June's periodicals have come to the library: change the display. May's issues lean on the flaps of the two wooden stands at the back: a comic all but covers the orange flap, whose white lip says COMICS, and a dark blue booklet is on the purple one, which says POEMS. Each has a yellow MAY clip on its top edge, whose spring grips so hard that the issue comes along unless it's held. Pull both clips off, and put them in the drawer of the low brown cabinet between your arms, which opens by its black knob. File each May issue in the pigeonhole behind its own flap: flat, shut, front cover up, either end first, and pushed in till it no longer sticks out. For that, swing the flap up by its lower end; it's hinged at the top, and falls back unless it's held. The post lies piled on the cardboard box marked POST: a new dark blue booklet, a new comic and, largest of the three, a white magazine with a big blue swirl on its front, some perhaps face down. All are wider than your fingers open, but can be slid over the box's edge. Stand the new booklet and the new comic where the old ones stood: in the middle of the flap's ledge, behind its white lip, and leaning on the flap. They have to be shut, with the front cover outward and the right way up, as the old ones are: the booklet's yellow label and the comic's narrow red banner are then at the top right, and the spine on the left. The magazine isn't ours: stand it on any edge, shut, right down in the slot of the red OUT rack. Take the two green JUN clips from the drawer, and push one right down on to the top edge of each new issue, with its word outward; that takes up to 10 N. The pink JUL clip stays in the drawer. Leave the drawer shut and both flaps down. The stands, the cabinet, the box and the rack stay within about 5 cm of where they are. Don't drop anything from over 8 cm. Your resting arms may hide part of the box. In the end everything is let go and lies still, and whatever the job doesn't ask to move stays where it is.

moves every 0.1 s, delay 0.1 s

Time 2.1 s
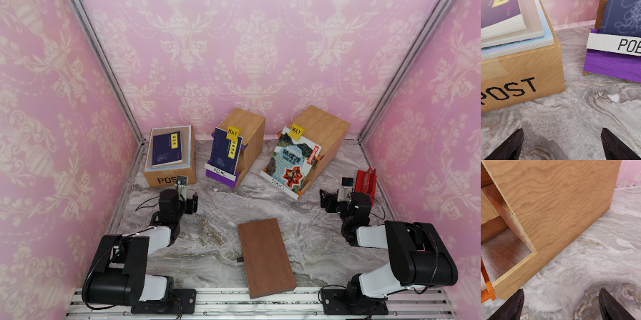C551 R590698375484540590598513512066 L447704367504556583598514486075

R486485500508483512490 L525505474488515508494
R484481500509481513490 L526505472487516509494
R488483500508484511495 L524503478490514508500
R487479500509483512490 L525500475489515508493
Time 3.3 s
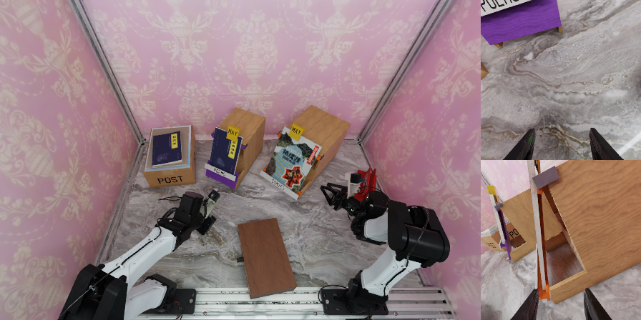C551 R581687376436514575574538556042 L469704344520581555576522439052

R481482510505487507500 L515497472491513508494
R473484517504490505500 L514498470490513509494
R474486520504492504500 L515496472491513508500
R481492513502495503500 L517495469490514509500
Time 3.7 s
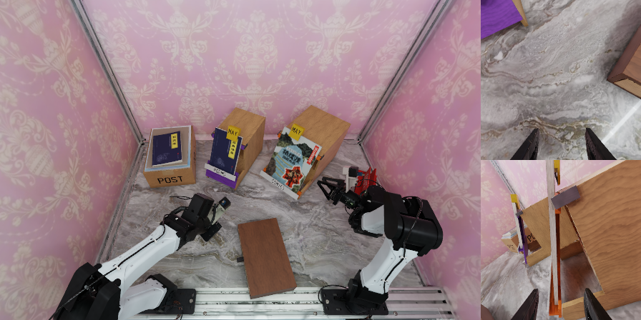C551 R574683380426507567564539566042 L476702337522586545564522427046

R494495507 L516499464487516511500
R500496504 L512501470489513509500
R502497505 L511500469489513510500
R502497505 L512500464488514511500
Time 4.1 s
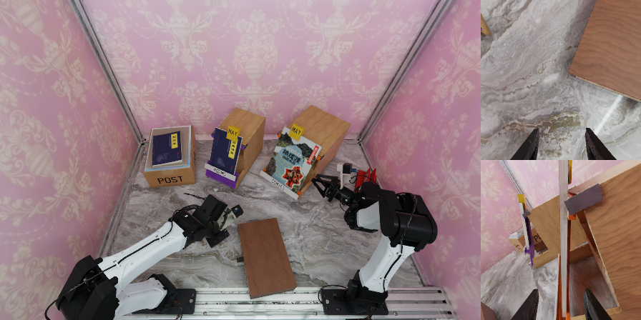C551 R572683381425506565562541568042 L481701329521592534552519417046

R502497505 L512499469490513509500
R502497505 L511499470490512509500
R502497505 L509500470489511510500
R501497504 L512499469489512509500
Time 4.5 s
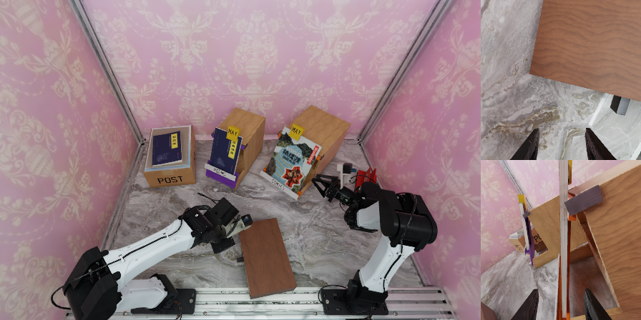C551 R572683381425506565561541568042 L487700320517596523537515408046

R501497504 L511499472490511508500
R501498504 L506500475491509507500
R502499504 L504501479492507506500
R502499504 L503501482493506505500
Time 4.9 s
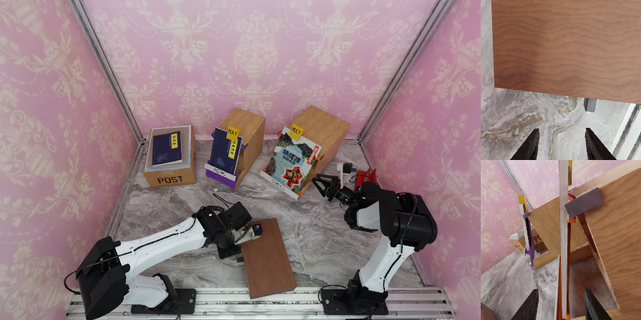C551 R572682381425505565561540568042 L491700314513598514526511404046

R502499504 L503500484494505504500
R501498503 L503499486495504504500
R502498503 L503499486495504504500
R501499503 L503499487495504504500
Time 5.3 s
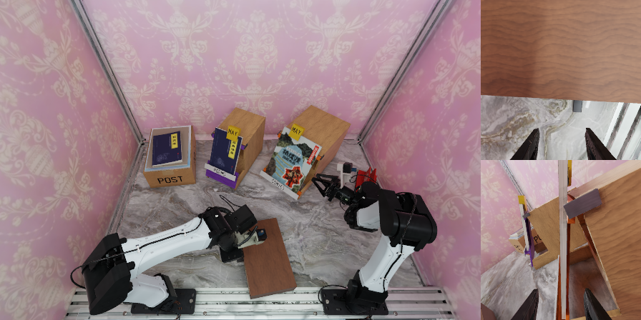C551 R572682381425505565561540568042 L493700311511599511521509403046

R501499503 L502500487495504504500
R501499503 L500500490495503503500
R502499502 L499500492496501502500
R502499502 L498499493497501502500
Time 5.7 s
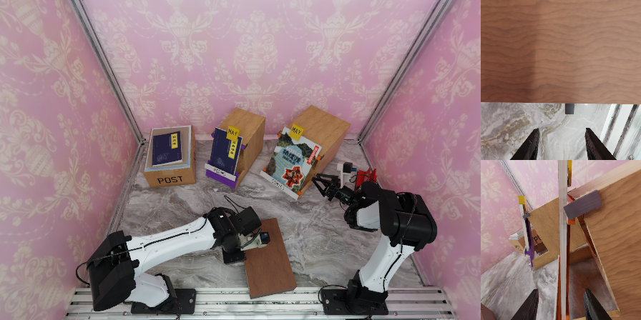C551 R572682381425505565561540568042 L494700309510599509519507402046

R501500502 L498499494497501502500
R501499502 L498499494497501502500
R501500502 L498499494497501502500
R501500502 L498500494497500502500
R501500502 L498500494497500502500
R501500502 L498500494497501502500
R502500502 L498500494497501502500
R501500502 L498500494497501502500
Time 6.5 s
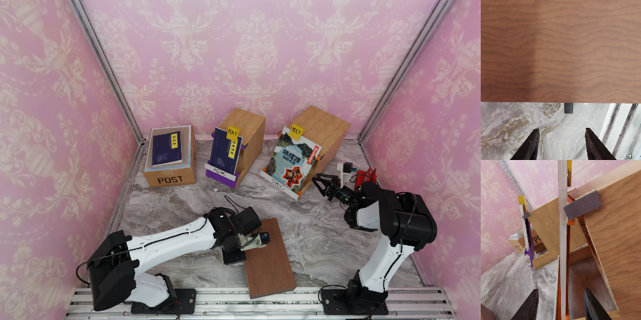C551 R573682382425505566562540568042 L494700309510599509519507402046

L498500494497501502500
L498499494497501502500
L498499494497501502500
L498499495497500501500
L498500495
L498500495
L498500495
L498500495
L498500495
L498500496
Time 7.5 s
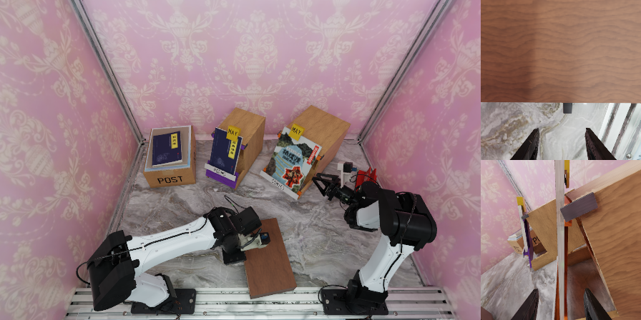C551 R573682382425505566562540567042 L494700309510599508518506402046

L498500497
L499500498
hold
hold
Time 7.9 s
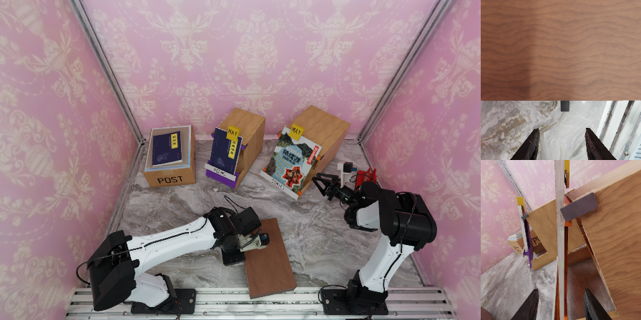C551 R573682382425505566562540567042 L494700308509599506518504402046

hold
R492501507 L501511499
R484502513 L503522499
R477503518 L504533499
R475504519 L504539498
R481504516 L506533500
